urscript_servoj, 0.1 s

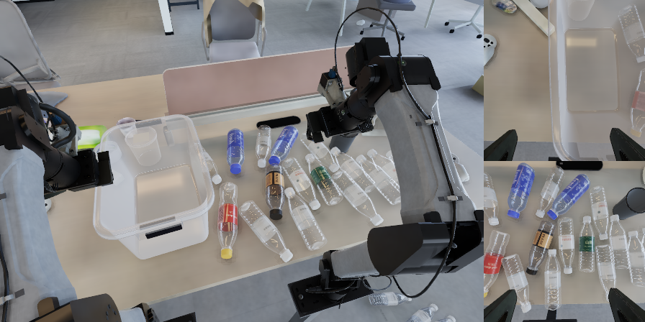R joints -13 76 99 -84 -5 -12, 269 -276 325, 50 -2 -87, 0 -100 3, 92. L joints 14 77 97 -84 6 11, 274 280 308, 45 1 -89, 3 -100 1, 92. Camera -115 45 719, 65 -18 -74, -26 -97 0
servoj([-0.2269, 1.3215, 1.7280, -1.4683, -0.0903, -0.2131]) # right
rq_move(0) # right
servoj([0.2419, 1.3476, 1.6965, -1.4629, 0.1036, 0.1862]) # left
rq_move(0) # left

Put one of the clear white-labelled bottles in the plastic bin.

servoj([0.2048, 1.2847, 1.6331, -1.4350, 0.0881, 0.1315]) # left
